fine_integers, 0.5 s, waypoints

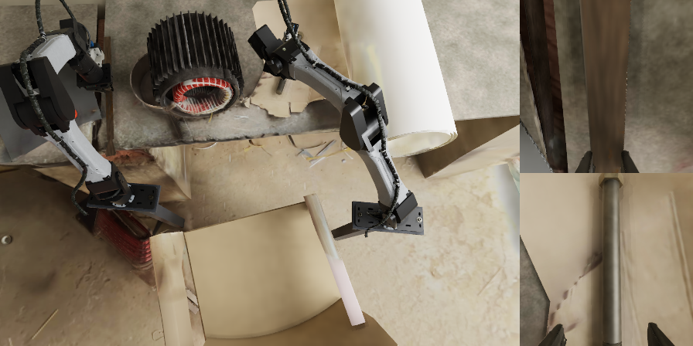R 444 -57 81, 58 -12 -81, -23 -97 -2, 61. L 338 509 33, 5 0 -100, 24 -97 1, 21. Camera -159 -24 947, 27 2 -96, 8 -100 0
44436,-5653,8125,29140,-3439,9598,6083,33811,50853,3262,31165,3757,785,2103

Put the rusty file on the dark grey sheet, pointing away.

44343,-5920,7348,28755,-3362,9660,6020,33919,50747,2299,31068,3636,970,0
